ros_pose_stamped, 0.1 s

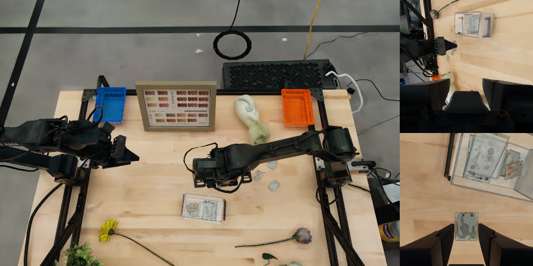R -38 -54 103, 0 15 -99, -14 98 15, 27. L -12 203 255, -4 -75 -66, 2 66 -75, 45. Camera -275 -10 1047, 40 2 -91, 1 -100 -1
right_pose: {position: {x: -0.0376, y: -0.0544, z: 0.1028}, orientation: {x: -0.068, y: 0.995, z: 0.075, w: 0.006}}
right_gripper: {position: 0.0268}
left_pose: {position: {x: -0.0119, y: 0.2034, z: 0.2549}, orientation: {x: -0.018, y: -0.910, z: 0.413, w: 0.012}}
left_gripper: {position: 0.0452}

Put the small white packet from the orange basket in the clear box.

right_pose: {position: {x: -0.0615, y: -0.0293, z: 0.1058}, orientation: {x: -0.024, y: 0.997, z: 0.080, w: 0.004}}
right_gripper: {position: 0.0000}
left_pose: {position: {x: -0.0117, y: 0.2032, z: 0.2551}, orientation: {x: -0.017, y: -0.911, z: 0.413, w: 0.011}}
left_gripper: {position: 0.0455}
